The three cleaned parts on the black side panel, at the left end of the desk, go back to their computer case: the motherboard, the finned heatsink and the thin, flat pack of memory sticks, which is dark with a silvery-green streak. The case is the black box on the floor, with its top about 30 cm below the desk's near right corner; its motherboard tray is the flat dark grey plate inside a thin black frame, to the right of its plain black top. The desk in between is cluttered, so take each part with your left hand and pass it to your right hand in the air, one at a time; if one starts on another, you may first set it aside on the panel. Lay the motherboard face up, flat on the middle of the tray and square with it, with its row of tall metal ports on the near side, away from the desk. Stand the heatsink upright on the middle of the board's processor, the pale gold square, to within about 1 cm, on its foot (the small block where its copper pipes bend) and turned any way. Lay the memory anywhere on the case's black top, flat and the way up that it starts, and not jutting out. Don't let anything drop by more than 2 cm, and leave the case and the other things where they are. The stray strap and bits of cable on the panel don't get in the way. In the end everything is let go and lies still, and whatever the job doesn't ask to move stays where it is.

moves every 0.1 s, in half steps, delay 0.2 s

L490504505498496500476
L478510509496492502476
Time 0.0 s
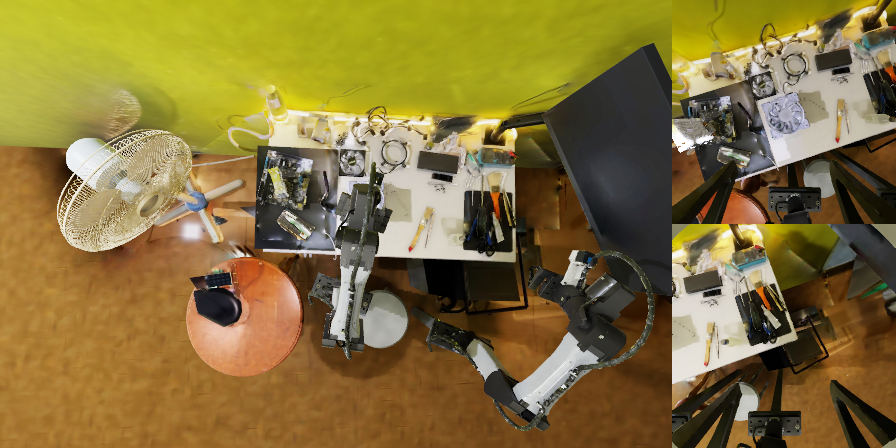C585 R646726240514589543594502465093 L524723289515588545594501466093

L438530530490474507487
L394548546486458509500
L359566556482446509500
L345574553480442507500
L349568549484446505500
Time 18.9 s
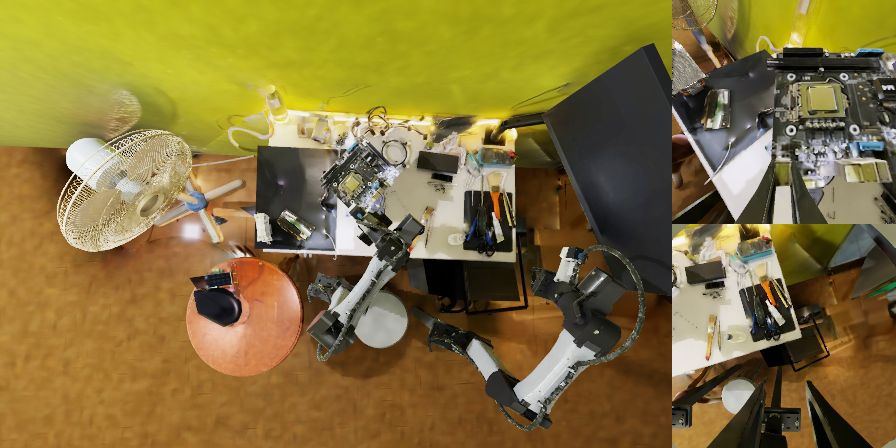C585 R640728242511591539596501472043 L522752285455564562572485568015

R422526529478474495500 L595498436512546507490
R422526529478474493500 L607494440514542503490
R420528529479474491500 L626498431504538500490
R420526531481476489500 L644504422494534498490
R416528531483474487500 L628500433492524496490
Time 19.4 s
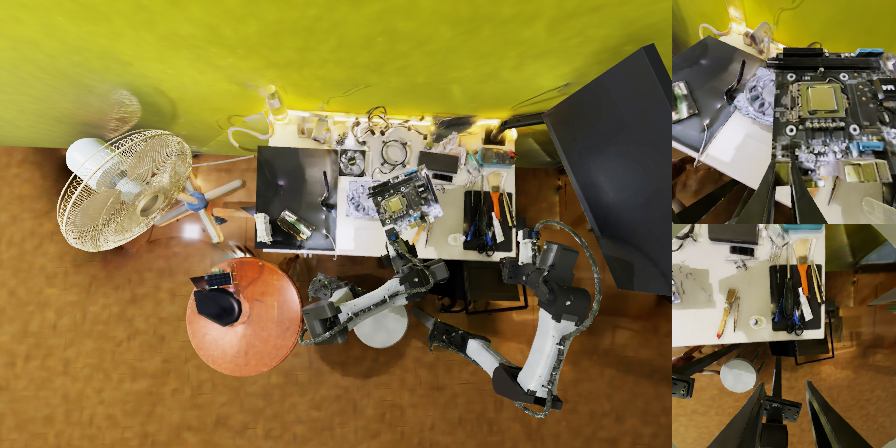C585 R622734249503596527600498496043 L547755269481563575593488534015

R412528531485474485500 L601504444490516499490
R423526526489478485500 L548502469494506504490
R439522522491484486500 L513498489498500508490
R469510514495492490500 L488500497499500510490
R488500509500498494500 L480504497497502512490
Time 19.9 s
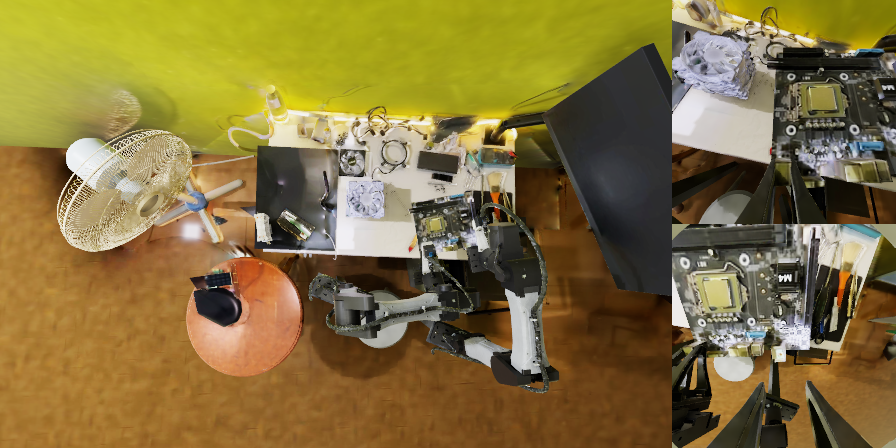C585 R602741255505598518598492520043 L572758256496568573598487517015

R502496504 L480502499499502510490
R504494502502502500500 L482502501499502510490
R506496502 L480500501501502510490
R504496502 L482498503503502510490
R502496500 L482498503503502510490
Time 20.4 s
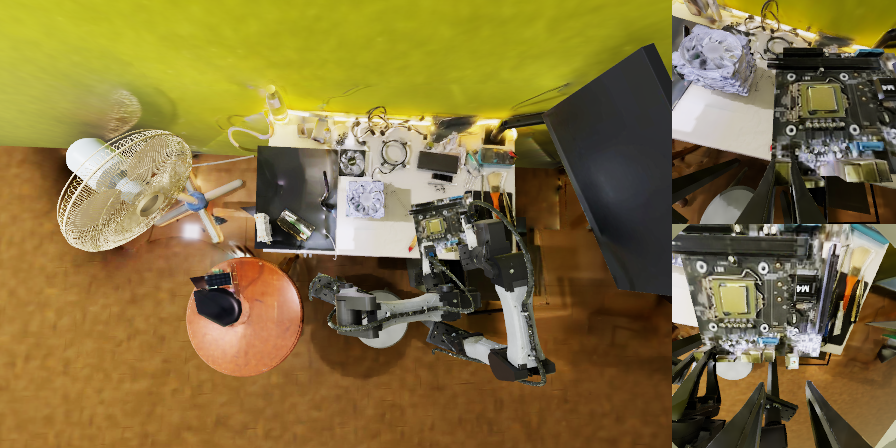C585 R599743256506598517597490523043 L572759256496570572598488518015

R502496500 L482496503503502510490
R504496500 L482496503503502510490
R504496500 L482496503503502510490
R504496498 L482496503503502510490
R504496500 L482496503503502510490
R504496500 L482496503503502510490
R504496500 L486496503502502508490
R504496498 L490494505
R502496498 L494494504
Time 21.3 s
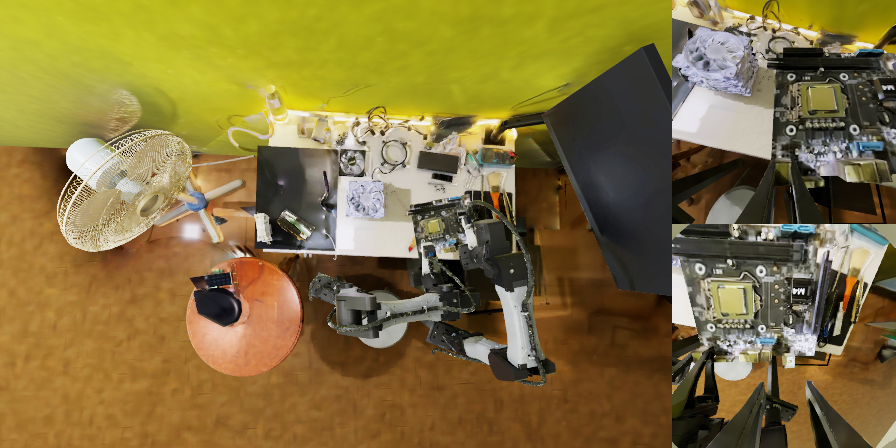C585 R598743257506598517597490523043 L571760255494570571598491517015

R502496498 L494494504
R504496500 L494494504
R504496500 L494494504
R504496500 L494494504
R502496498 L494494504
R502496498 L496494504
R502496500 L496494504
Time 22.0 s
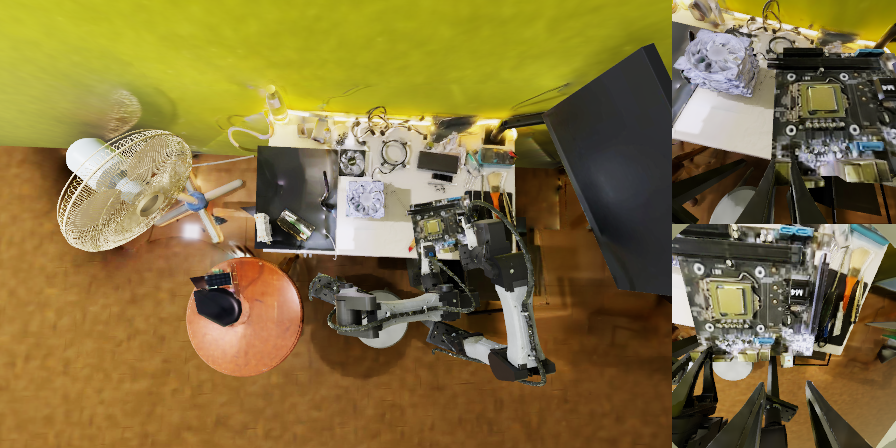C585 R599743257506598517597490523043 L570760255493570571598492517015

R502496498 L496494504
R502496498 L496494504
R504502498 L496494504
R506508498498500502500 L496494504
R508528500 L496494504
R510544499496500506500 L498494504
R508556502496498506500 L498496504
R504556508500498508500 L498498504
R500544508504496506500 L500498504
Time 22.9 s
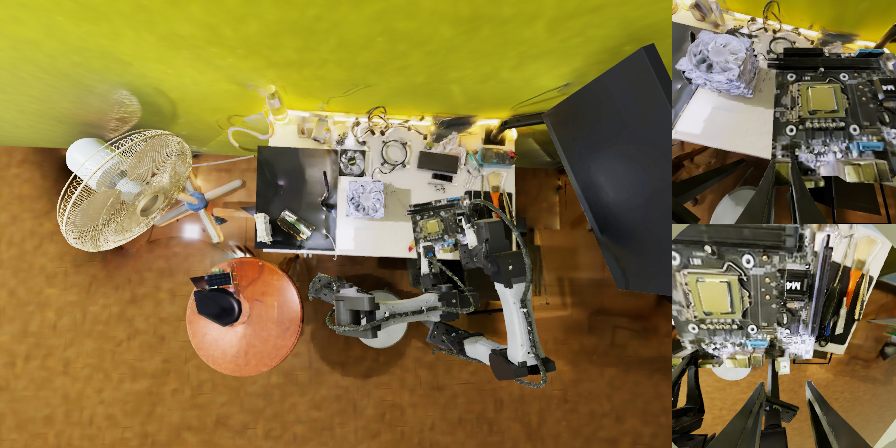C585 R600747256506599515597490522043 L570759255493570571598492516015

R498532506504496504500 L500498504
R498514504 L500496504
R498504500502498502500 L500496504
R496498502 L500496504
R494498506 L500498504
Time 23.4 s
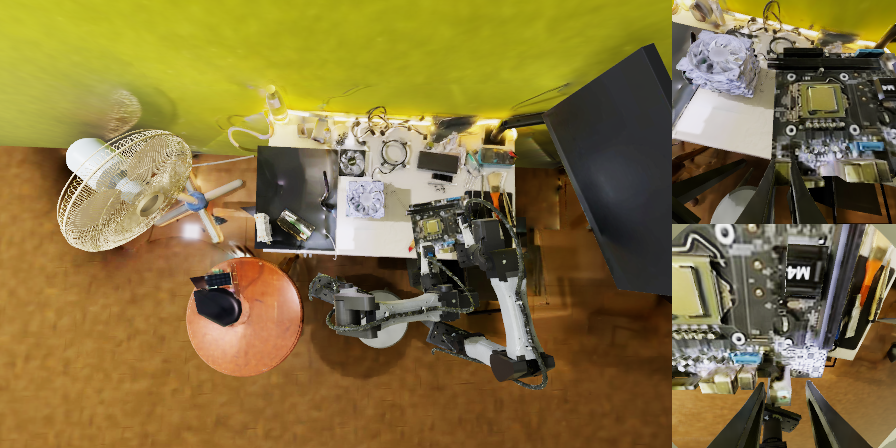C585 R601757257504599513597493522043 L570759255493570571598493516015

R496498506 L500498504
R496498506 L500496504
R496498504 L500496504
R496498504 L500498504
R496498504 L500498504
R496498504 L500496504
R496498504 L500496504
R496500504 L500498504
R496502502 L500498504
L500498504
L500498504
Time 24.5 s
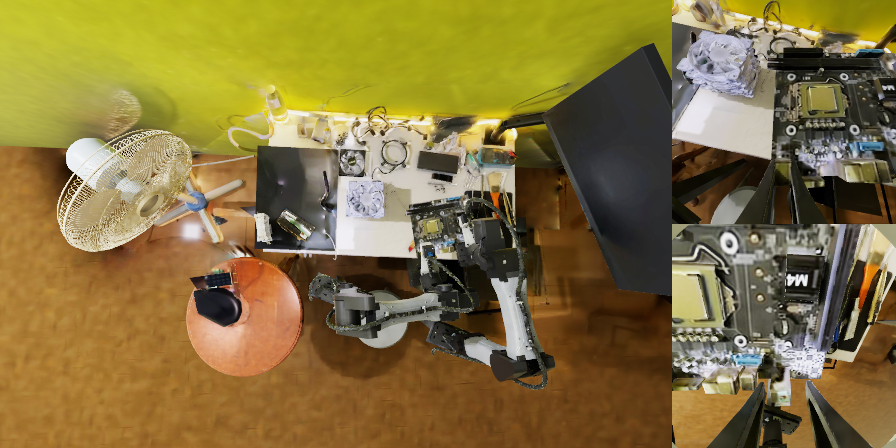C585 R601756258504599514597493522043 L569759255493570571598493517015

L502498504
L502496502
L502496502
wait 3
R502500496500498500460 L504496502
R502502494500498500460 L508496502504498498490
R504502494500500498479 L510498501502498496490
R506502494500500496484 L512498499
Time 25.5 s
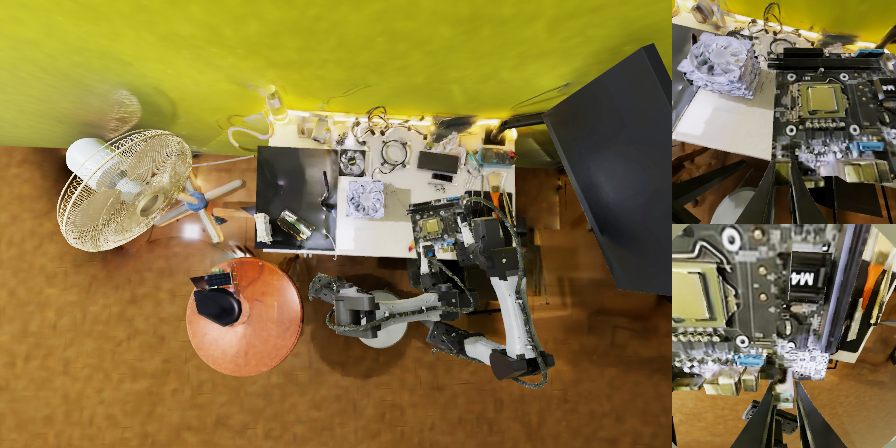C585 R600756258502599513597495522020 L569759256493569572598493517015

R506500494500500496483 L512500499
R506500496500500496483 L510500499500498496490
R504492502506500500490 L506512492492500502490
R501484510512500501490 L501524484486500507490
R499486510510500501490 L501524484486500507527
R499486510510500501490 L501522484486500507527
R501486510510502501490 L499516476486498507522
R501484512512502501490 L498512468482498507500
R507486514512508503490 L491502450479498511500
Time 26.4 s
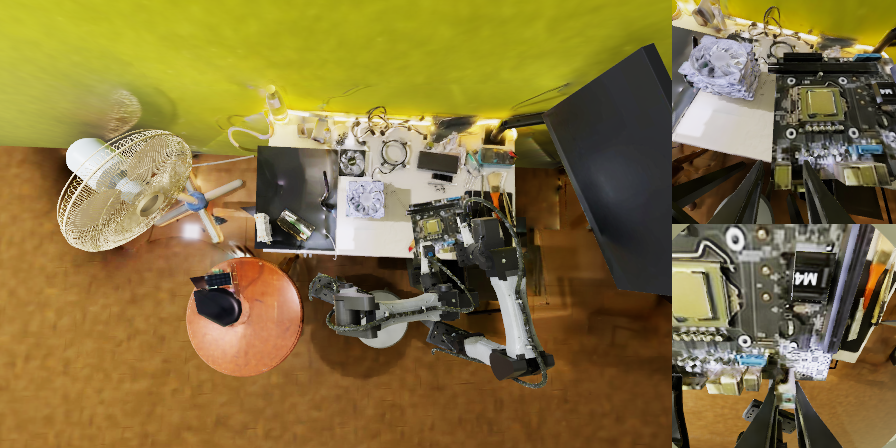C585 R600756257503599512597495523018 L569758256493568573598492517041

R513486513512514505490 L486496437475498515500
R539488512515534513490 L468484438463498514529
R561490511517554521490 L451478449451496511529
R590494501518574527490 L425482476436500506515
R606488498522584529490 L408484497428506498500
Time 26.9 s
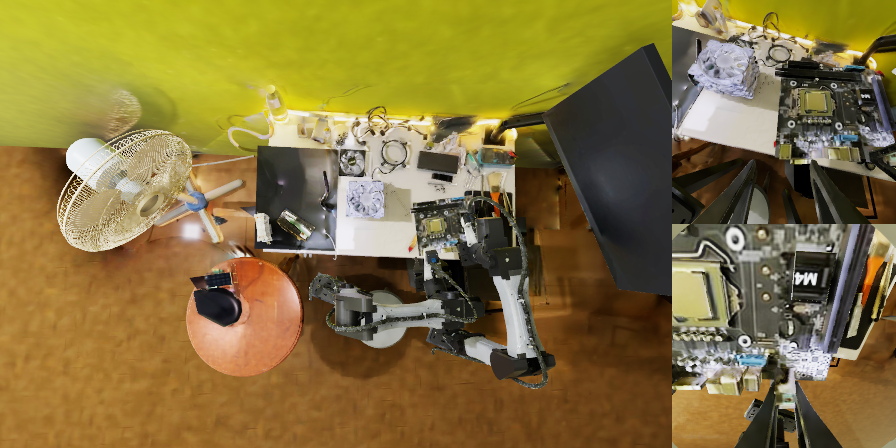C585 R604757257502599511599497515018 L570750252495570572598489517062

R615488487526586531490 L402506504426514498500
R621494479526586531490 L414532495428522500500
R618502463526576531490 L431558482430528502500
R612508458526568529490 L447568477432530500500
R603514450529554524490 L462566474438530494500
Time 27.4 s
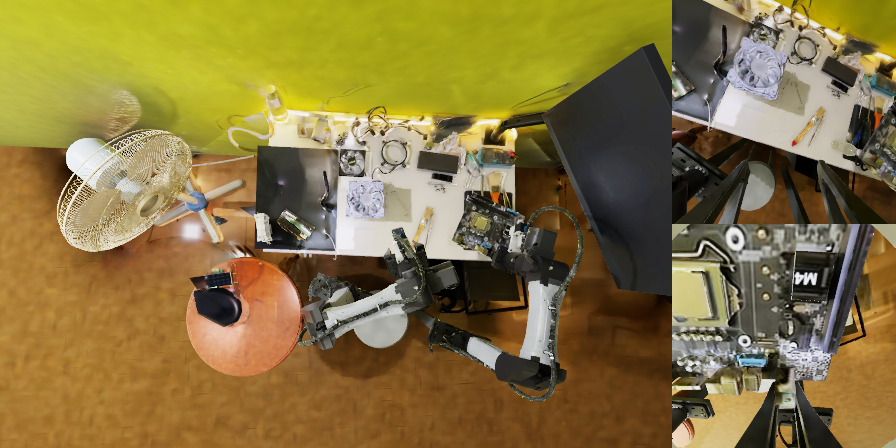C585 R626761251494599512593510466018 L550741260497584555595485529069

R597516446531544520490 L470560474441528487500
R593526441533534516490 L476562471445526481500
R591532439535528510490 L479562475448522475500
R589544439534520506490 L481560475452520469500
R589554441534514502490 L485554479458516464500
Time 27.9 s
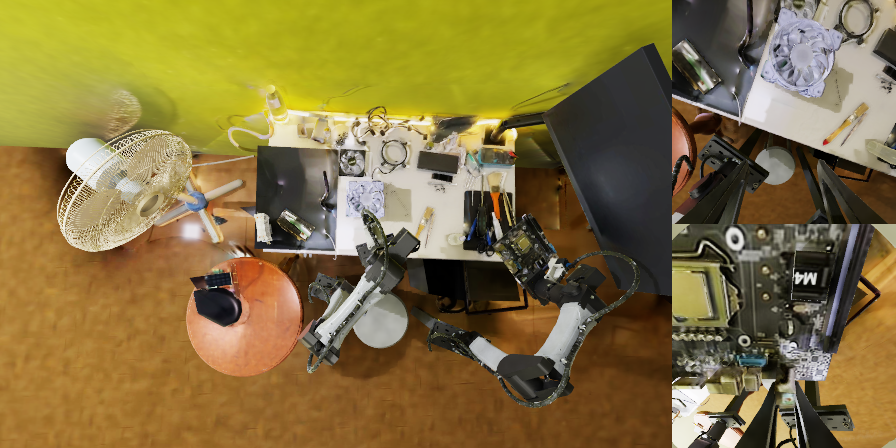C585 R652770232484596521562527426018 L529751263493595530594497533069

R595572438532506494490 L489550483466514460500
R598588434527500488490 L493546486473510455500
R598604434521488481490 L498542492483508453500
R601614440514476473490 L500536498491508450500
R598628454506460466490 L496532504499506450500
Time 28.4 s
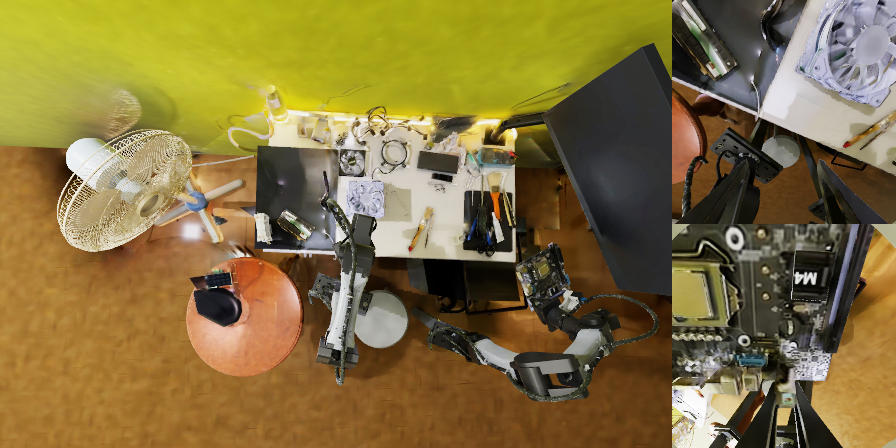C585 R670786212483593531547536419018 L514760261499599512591496542069

R596638464498446460490 L493528510507502450500
R589644487493430454490 L489524515515502453500
R586646505491416452490 L485522521523500455500
R573640522491406450490 L477518525534500460500
R564634536491400450490 L470514530542500466500
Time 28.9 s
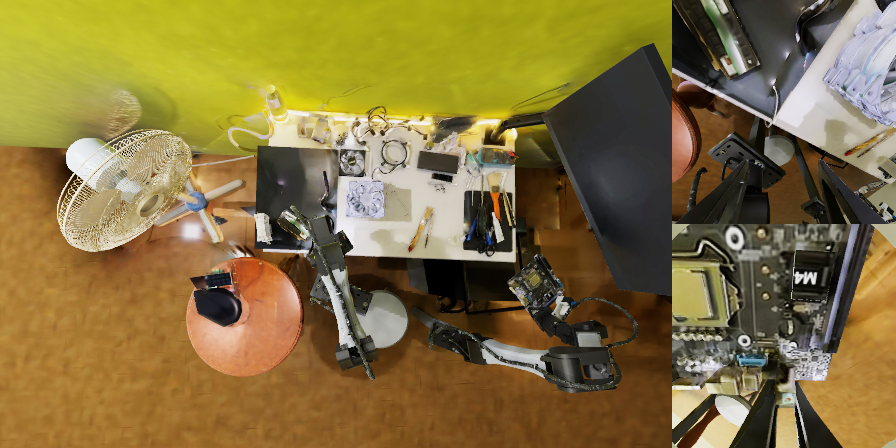C585 R683813202486595526565529430018 L502766260509599512584486553069

R540616542491402456490 L462512534549502473500
R524606539492406462490 L454508539555504479500
R510584531494420472490 L444504541561508488500
R499572526495432478490 L436502544566510496500
R495542518499458488490 L420500545575518510500
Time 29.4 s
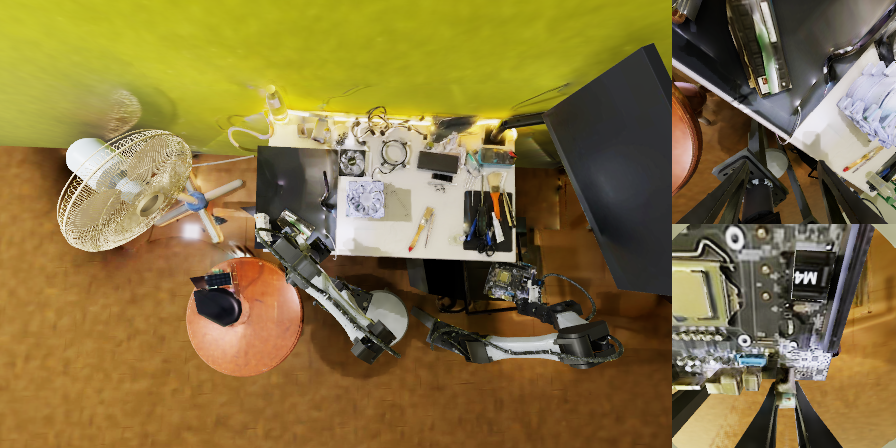C585 R687845205494599510598507483018 L484770258511595528573473563069

R491520513502478496490 L406496543583522523500
R496500506504494498490 L394490542591532543500
R498494502 L388484542596540561500
R496494500 L398478544598550574500
R492494502 L408472543599556584500
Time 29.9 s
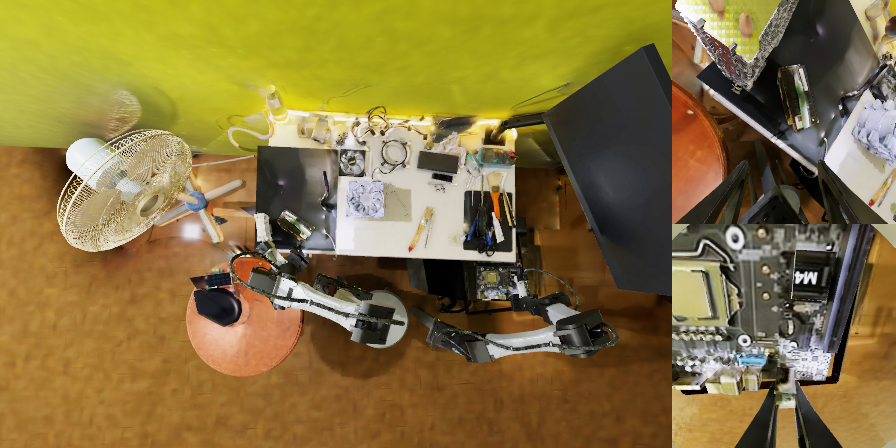C585 R687853207499600506600501505018 L466774255499586551573466559069

R492494502 L434468544595556587500
R492494502 L454462545591552589500
R492494502 L478460539583544579500
R492494502 L492458533576538568500
R492494502 L502458528563528542500
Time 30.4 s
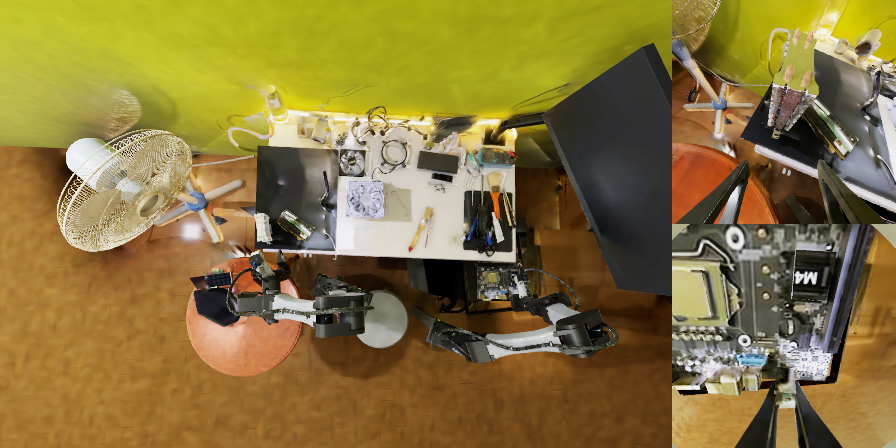C585 R687853207500600506600500505018 L447780255484555582594484529069

R492494502 L511462525549520521500
R492494502 L511464521533512512500
R492494502 L507470516520508507500
R496494504 L509472516520506505500
R500492506 L511472515522508503500
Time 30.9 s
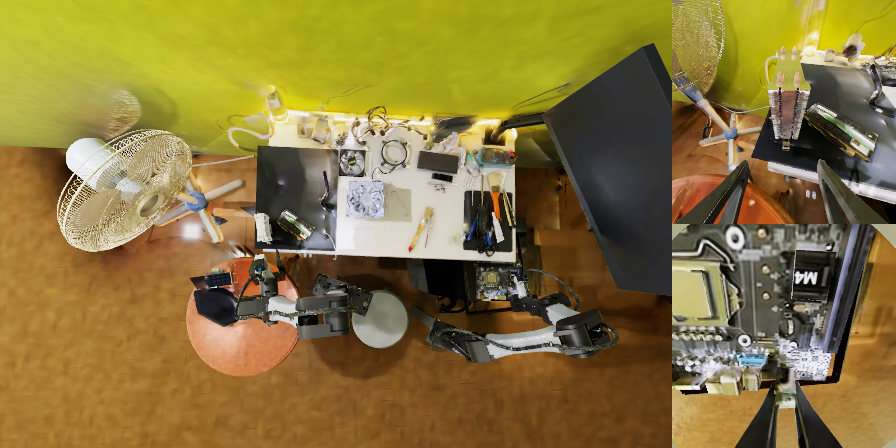C585 R687853207499600506600501505018 L444780256483541590598500519069

R504492506 L513472517526508501500
R504492506 L517472519526510499500
R504492506 L517472519528510498500
R504492506 L517472521528510498500
R504492506 L515470521528510500500
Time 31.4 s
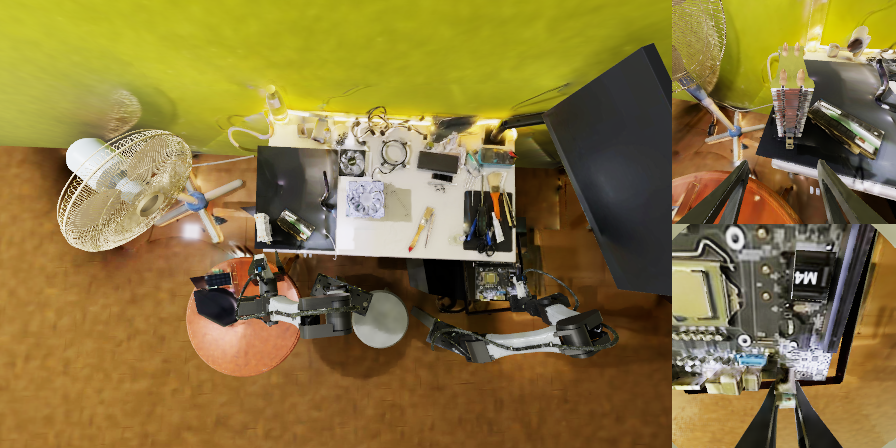C585 R686853207498600506600502505018 L443780255481543588598503519069

R504492506 L515470521528510498500
R504492504 L517470521528510498500
R504494504 L517470521528510498500
L515470521528510498500
L515470521528510500500
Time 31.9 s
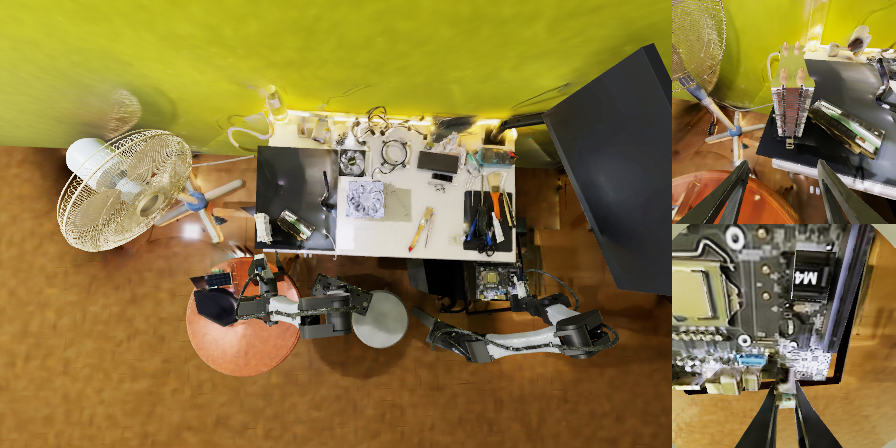C585 R686852207499600507600501505018 L443781255481544588598503520069

L515470521528510500500
L514470527530512498500
L508474538530518498500
L507476544530520496500
L506476540530518496500
L508472532530514498500
L511470525530510498500
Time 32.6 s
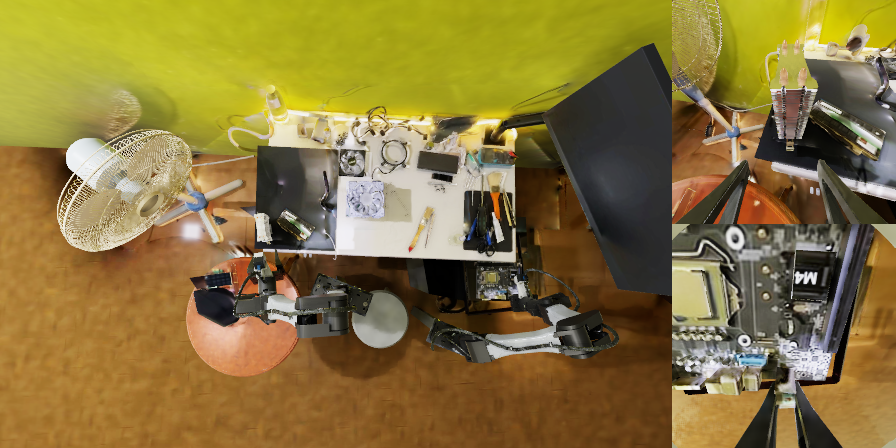C585 R686852207499600508600501505017 L443781256483544588598503518069

L511470525530510496500
L515470525528512496500
L517472525528512496500
L517472525528512496500
L517472523528512496500
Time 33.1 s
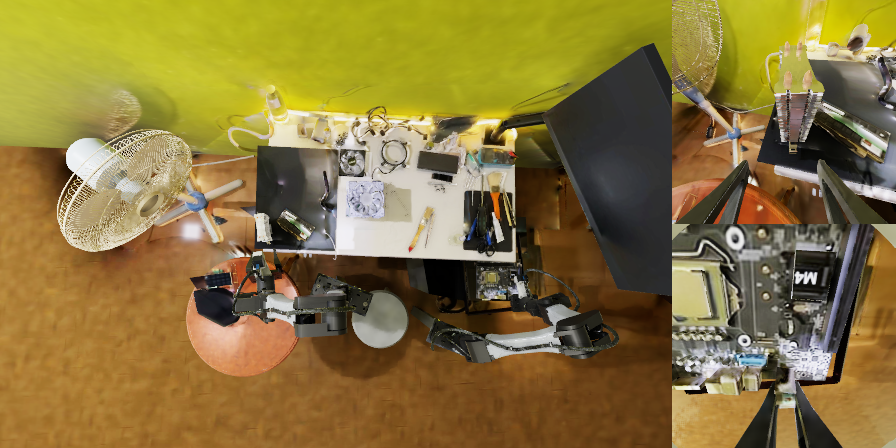C585 R686852207498600508600501505017 L442781257483543588598504517069

L517472523530512496500
L517472523530512496500
L517470523530512496500
L517472525530512496500
L517470525530512496500
L517472523530512496500
L522464531538516494519
L526456539546518493519
L531454548552522493510
L535452558556524491500
L537464556547522489500
L535472550539520490500
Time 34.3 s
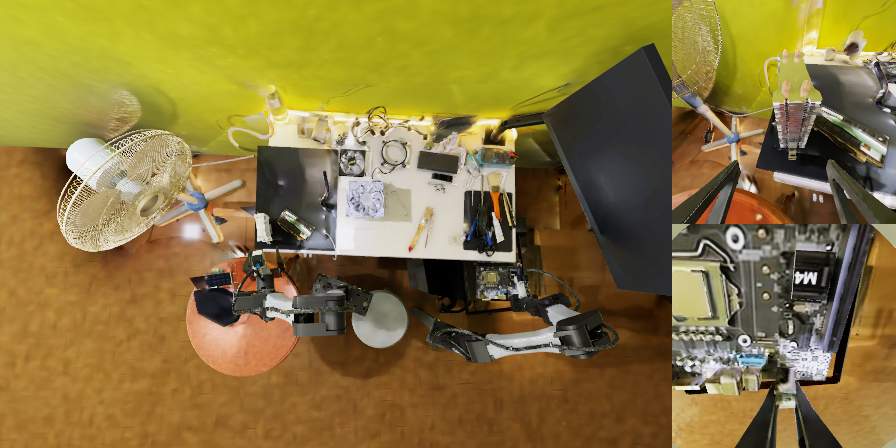C585 R686852207498600508600501505017 L442780260485540591599504515088

L528474542536518492500
L530476538533518490500
L534476530531518490500
L536476526531520490500
L535476520529520490500
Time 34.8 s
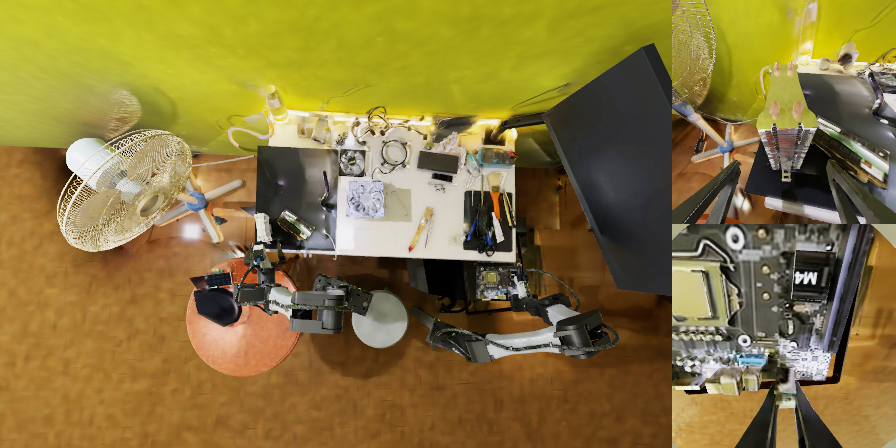C585 R686852207498600508600501505017 L443780265487535593599501513088

L537476520529520490500
L537476520529520490500
L537476520529520490500
L537474520529520490500
L535476520529520490500
L537476520529520490500
L537474520529520490500
L535474520530520492500
L535474520530520492500
L535474520530520492500
L537474520530520492500
L535474520529520490500
L533472518530518492500
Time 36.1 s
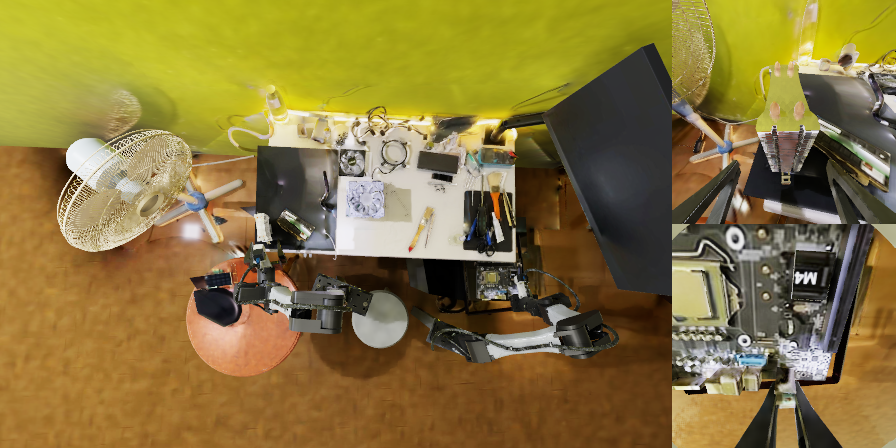C585 R686852207499600508600501505017 L443780266487535593599501513088

L533470518528518494500
L500500500500500500500
hold
L502496502
L513482509512508499500
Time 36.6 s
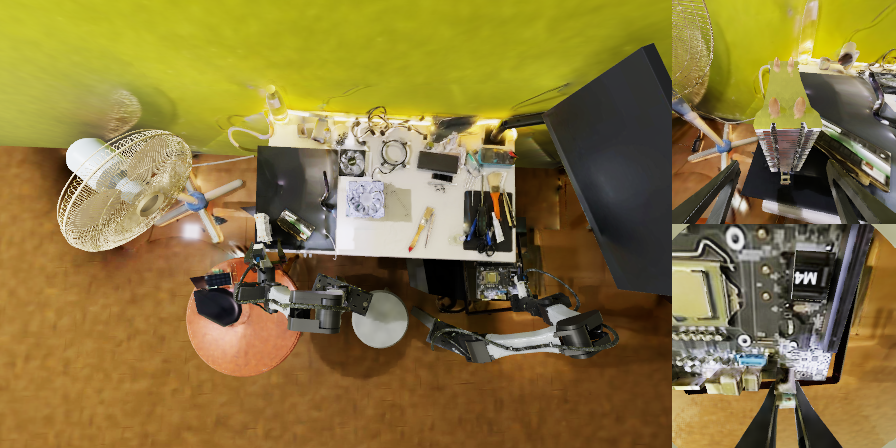C585 R686852207499600508600501505017 L443782265487537592599500514088

L517476513516510499500
L519474515520512499500
L519472517520512499500
L519470517522512499500
L521470519522512499500
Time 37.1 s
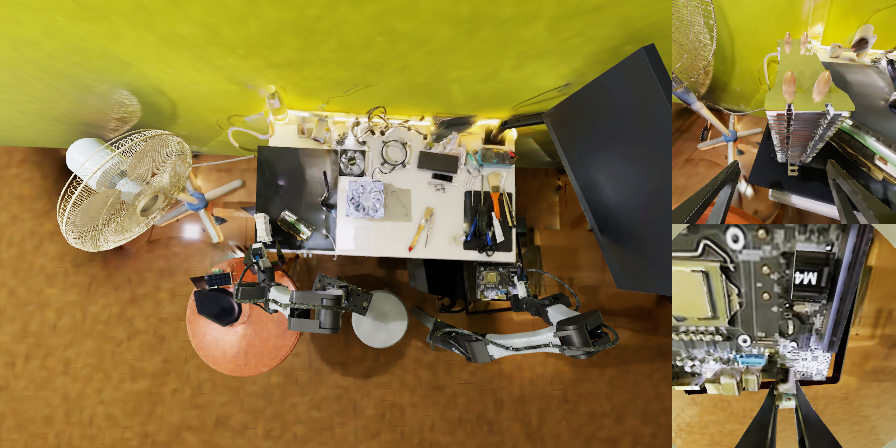C585 R686852207499600508600501505017 L441785264484542589598502517088

L521470519522514499500
L526468529522514497500
L528464534522514497500
L531460546524514497500
L533458552524514497500
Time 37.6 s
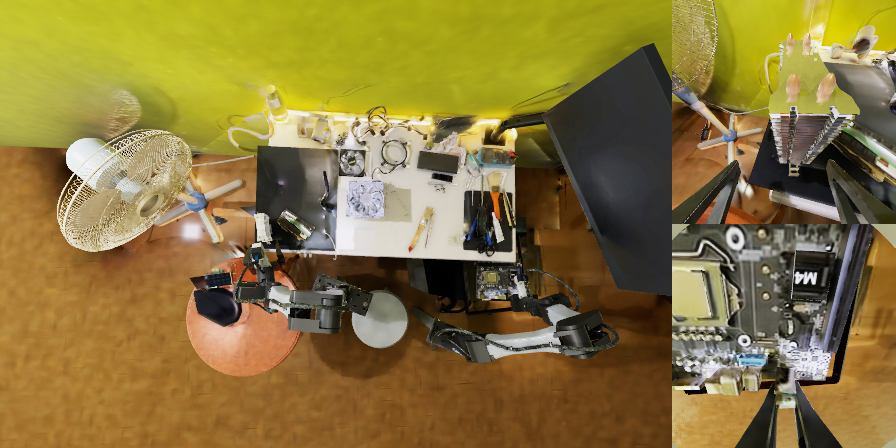C585 R686852207499600508600501505017 L441785264483542589598501518088

L531460550524514497500
L529460544524514497500
L524462533522514499500
L524466527522514499500
L523470521520514499500
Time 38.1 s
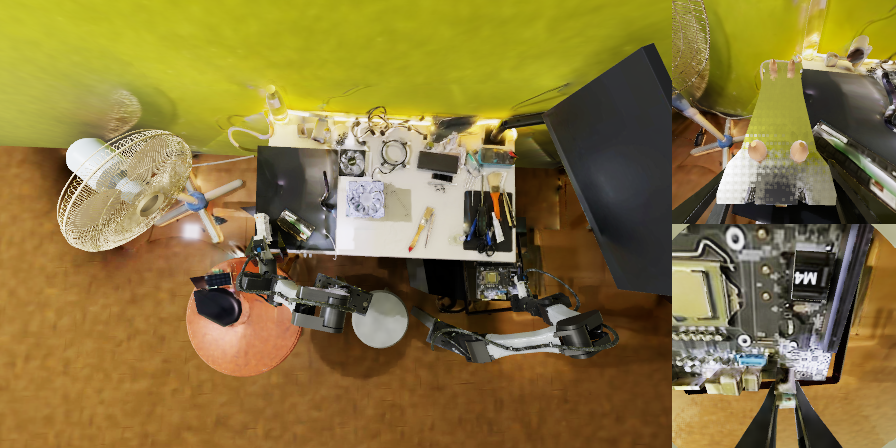C585 R686852207499600508600501505017 L443782271484540590599500517088

L527472518520516499500
L527474516518516499500
L529474516518516499500
L529476514518518499500
L531476514518518499500
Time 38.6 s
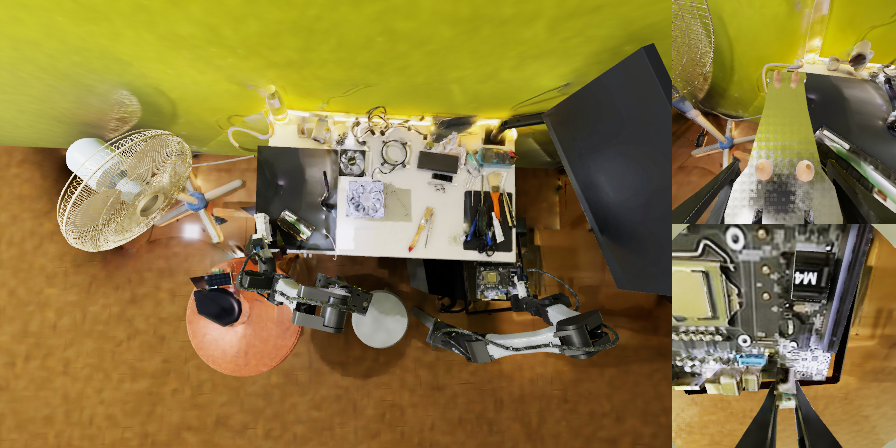C585 R686852207499600508600501505017 L442781272483539591598500519088

L529476516518518499500
L531476516518518499500
L529476516518518499500
L531476514518518499500
L531476514518518499500
L531476514518518499500
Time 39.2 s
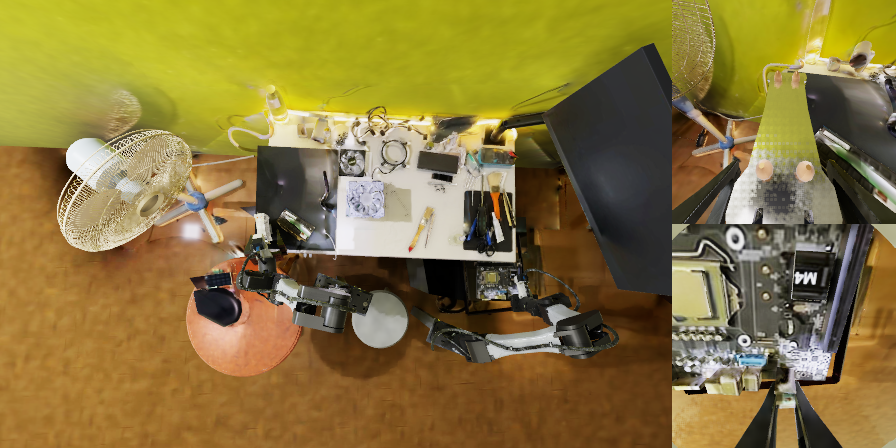C585 R686852207499600508600501505017 L442781272483539591598500519088

L531476516518518499500
R504506502500500498490 L531476516518518499460
R508510504502500498490 L529476514518518499460
R515526509508500496490 L529476514518518499460
R519542511512500493490 L529476516518518499460
R508558508510498497490 L531476516518518499460
R496568498506498502490 L529476514518518499467
